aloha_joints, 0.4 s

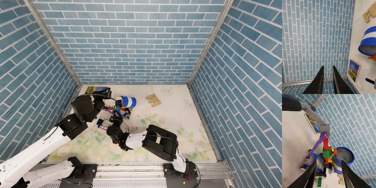R joints 69 119 62 47 52 -48, 307 121 144, 95 29 -12, 26 -52 82, 60. L joints -38 65 58 -2 -20 82, 340 113 355, 94 -30 -14, -16 -4 -99, 21. Camera -53 -58 801, 64 -1 -77, -1 -100 1
[-0.658, 1.129, 1.019, -0.040, -0.345, 1.432, 0.23, 1.205, 2.080, 1.089, 0.814, 0.901, -0.836, 0.66]

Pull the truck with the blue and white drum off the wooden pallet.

[-0.658, 1.129, 1.019, -0.040, -0.345, 1.432, 0.22, 1.222, 2.041, 1.060, 0.786, 0.923, -0.814, 0.66]
